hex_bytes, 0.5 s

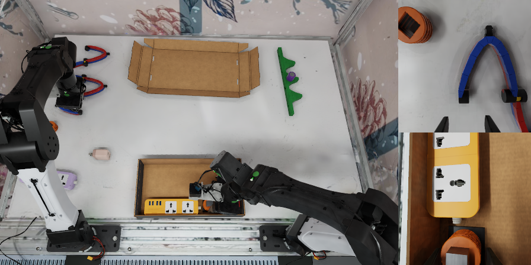R 56 814 110, -47 87 -16, -1 18 98, 43. L -387 788 420, -21 98 -1, -5 0 100, 35. Camera 847, 2 92 38, 100 -2 0

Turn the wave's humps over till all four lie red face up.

8237AB6358387E97E58838008008008008008009D7
